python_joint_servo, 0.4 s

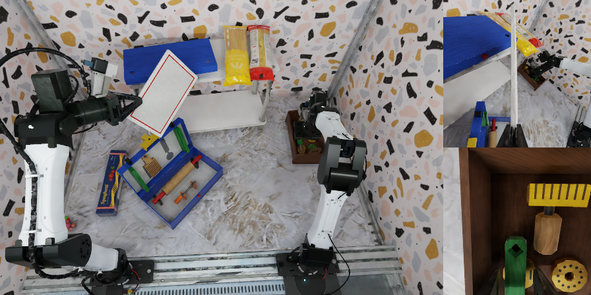R joints -10 125 98 -45 -6 -7, 485 -372 45, 32 5 -95, -3 -100 -6, 35. L joints 1 86 110 -57 51 3, 350 181 439, 54 -78 -33, -67 -63 39, 5. Camera -121 -12 949, 53 -3 -85, -5 -100 0
right.servo_j([-0.178, 2.182, 1.710, -0.793, -0.102, -0.117])
right.gripper.move(0.035)
left.servo_j([0.016, 1.498, 1.927, -1.002, 0.897, 0.046])
left.gripper.move(0.005)

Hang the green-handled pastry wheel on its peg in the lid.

right.servo_j([-0.180, 2.180, 1.697, -0.783, -0.107, -0.109])
left.gripper.move(0.000)
